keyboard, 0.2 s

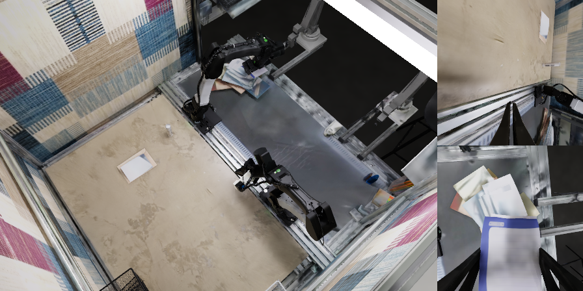R 176 1320 1107, -14 91 39, 86 -9 50, 86. L 87 1395 565, -71 66 24, -48 -71 52, 4. Camera 1491, 0 89 45, 100 0 0

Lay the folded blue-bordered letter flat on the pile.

R> a4 f18 w15 q4 j1 x15 L> x1
